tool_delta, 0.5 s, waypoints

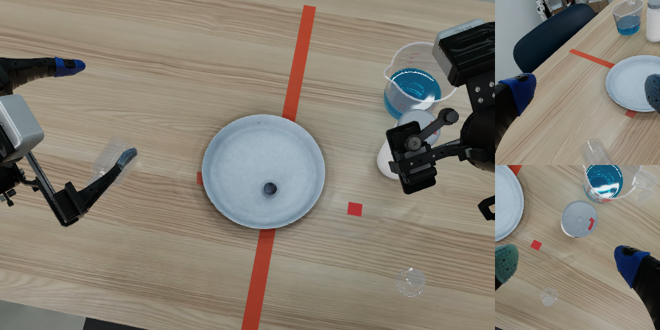R 199 462 232, -7 86 51, 94 -11 32, 82. L -146 441 240, 78 20 59, 51 33 -79, 92. Camera 656, 0 92 39, 100 0 0

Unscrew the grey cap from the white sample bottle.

R509514559507438521499
